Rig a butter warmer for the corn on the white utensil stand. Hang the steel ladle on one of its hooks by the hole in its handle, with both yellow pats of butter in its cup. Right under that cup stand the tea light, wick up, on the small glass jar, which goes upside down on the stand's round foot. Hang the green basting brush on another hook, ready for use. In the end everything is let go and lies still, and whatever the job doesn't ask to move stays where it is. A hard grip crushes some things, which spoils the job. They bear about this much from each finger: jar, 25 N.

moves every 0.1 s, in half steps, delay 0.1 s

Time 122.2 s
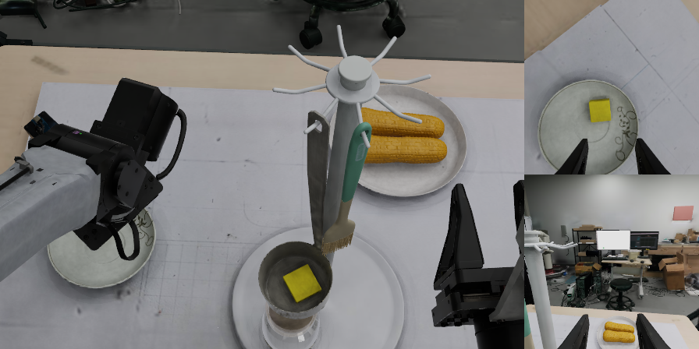C557 R545613324492480598600502508046 L454683359474588539569489572046

L482508496488484501500
L481508492488484501500
L485506489488488501500
L487502489490490501500
L491498487492492501500
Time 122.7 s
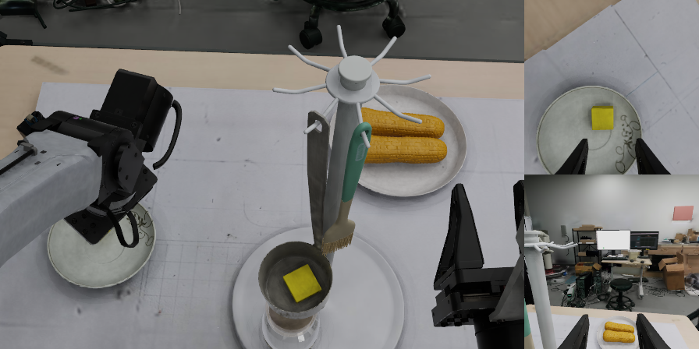C557 R545613324492480598600502508046 L452685361472589535564491576046

L491498487492494501500
L493498487492494501500
L493498489492496503500
L493500489492496503500
L495502490494498503500
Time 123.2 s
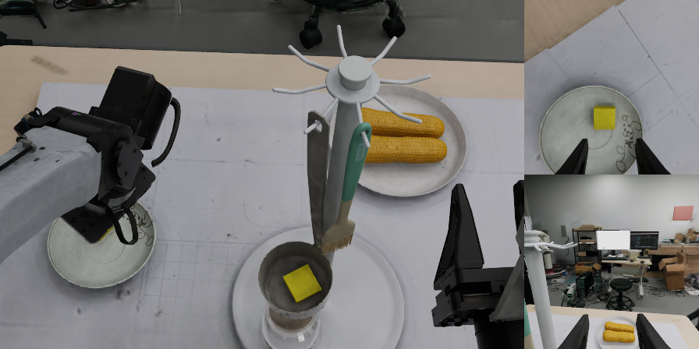C557 R545613324492480598600502508046 L452684360471590533563492578046

L495502492
L496500496
hold
hold
hold
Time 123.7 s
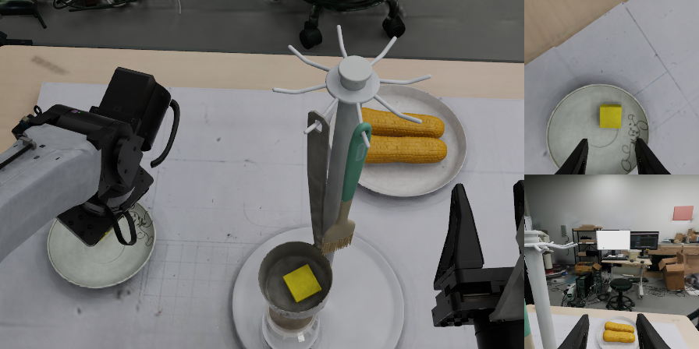C557 R545613324492480598600502508046 L451685359470591530562494578046

hold
L499514512504502500500
L500530524508502501500
L496548522506504501500
L493562513502506504500
L491560507500506504500
L493552507
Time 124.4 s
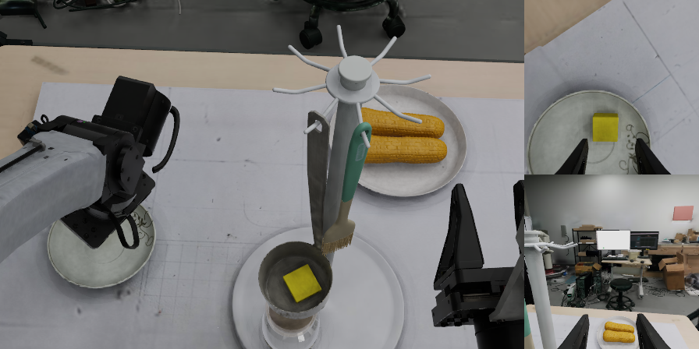C557 R545613324492480598600502508046 L451693361470590531562493578046

L495542507
L496538500500504502500
L496530498
L495524494496502502500
L495518492
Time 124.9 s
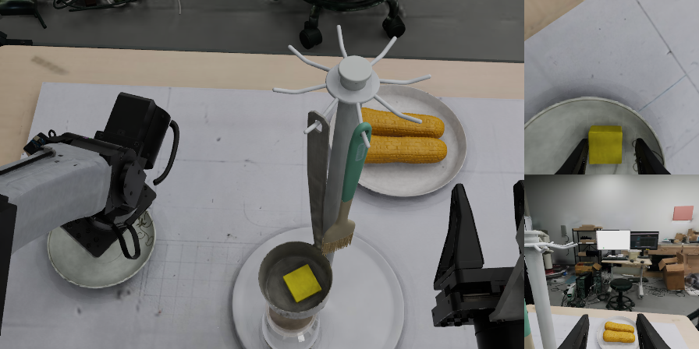C557 R545613324492480598600502508046 L450698362470590532563493577046

L495516492
L495514492496502502495
L497514492496502502495
L495514490496502502495
L495514490496502502495
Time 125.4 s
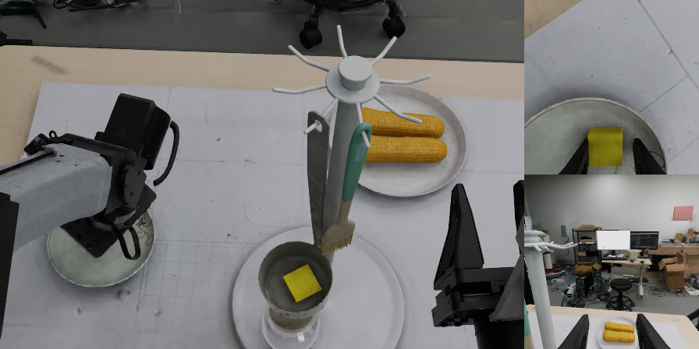C557 R545613324492480598600502508046 L450698362471590532563493577040

L495514490496502502495
L495514488496502502495
L497512488496502502495
L497512488494502501495
L499512488494500501495
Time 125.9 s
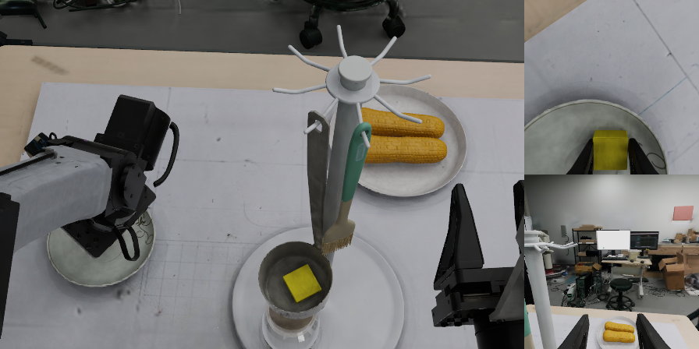C557 R545613324492480598600502508046 L450698362469589533564494577031

L501512488494500499495
L501512490496500498495
L501510490496500498495
L501510490496500498495
L507472485498504498507
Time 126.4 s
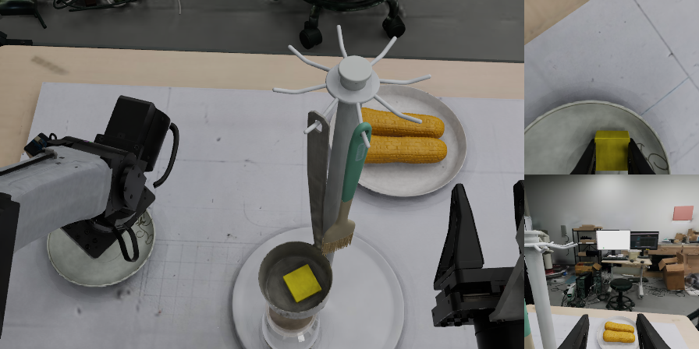C557 R545613324492480598600502508046 L449698362469589533564494577029

L513432483498508498500
L530416471506522499500
L548402470516536501500
L562404470526546500500
L565420464526550502500
